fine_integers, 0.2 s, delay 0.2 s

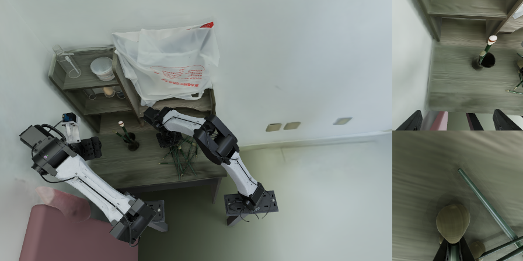R 287 83 18, 4 0 -100, 30 -96 1, 13. L 186 341 274, 56 5 -83, 9 -100 0, 77. Camera -152 -14 965, 47 -2 -88, -8 -100 -2
28737,8348,1780,31004,4685,569,1312,18559,34098,27352,-29741,-1309,-9181,7745

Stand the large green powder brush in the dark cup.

30532,10631,5924,31019,4811,4587,698,18532,34121,27328,-29740,-1314,-9165,7840
